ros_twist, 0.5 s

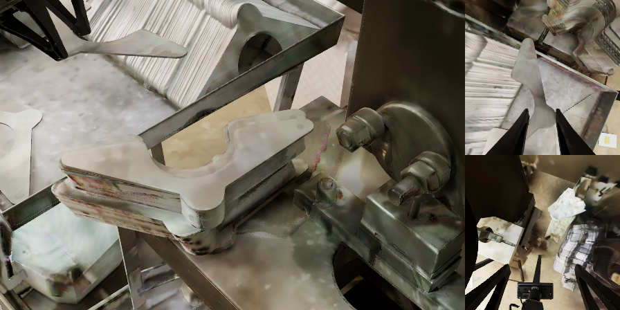R 279 -352 303, 47 1 -88, 1 -100 -1, 93. L 366 352 88, 7 -54 -84, -99 -13 -1, 40. Camera -26 -47 460, 62 34 -70, 49 -87 0

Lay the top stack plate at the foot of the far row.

right_twist: {linear: {x: 0.000, y: 0.000, z: 0.000}, angular: {x: 0.00, y: 0.00, z: 0.00}}
right_gripper: {position: 0.093}
left_twist: {linear: {x: 0.010, y: 0.019, z: -0.068}, angular: {x: -0.01, y: 0.00, z: -0.07}}
left_gripper: {position: 0.029}
